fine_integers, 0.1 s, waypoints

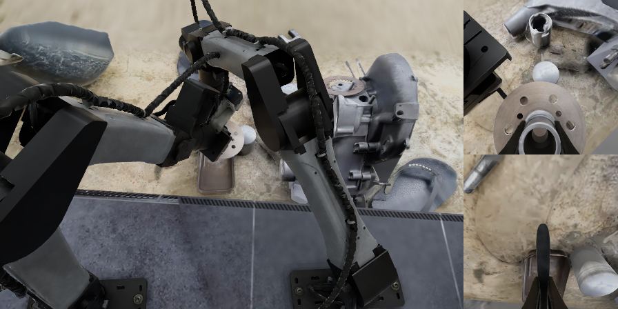R 429 4 98, -3 1 -100, 3 -100 -1, 10. L 334 -15 161, 43 -43 -79, -71 -71 0, 30. Camera 5 -4 775, 41 -5 -91, -5 -100 3
42914,443,9813,-31280,-460,518,1015,33404,-1498,16134,25528,-10617,8694,2968

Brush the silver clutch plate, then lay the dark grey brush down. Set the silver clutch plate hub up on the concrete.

43103,678,9674,-31329,-466,512,0,32551,1547,16135,25530,-10601,8591,0
